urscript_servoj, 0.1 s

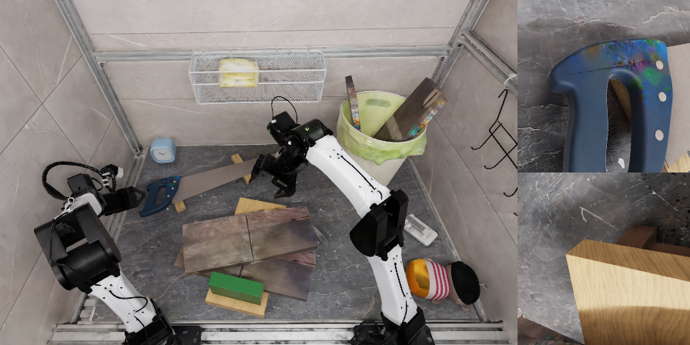R joints 36 127 135 -79 -24 56, 357 30 224, 0 50 -87, -29 -83 -48, 84. L joints 35 104 66 -22 39 15, 407 459 111, 68 -29 -67, 0 -92 40, 44. Camera -134 34 876, 64 1 -77, 0 -100 -2
servoj([0.6213, 2.2094, 2.3479, -1.3857, -0.4117, 0.9741]) # right
rq_move(26) # right
servoj([0.6191, 1.8131, 1.1522, -0.3831, 0.6795, 0.2574]) # left
rq_move(135) # left

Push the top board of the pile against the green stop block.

servoj([0.6233, 2.2107, 2.3475, -1.3842, -0.4065, 0.9760]) # right
rq_move(23) # right
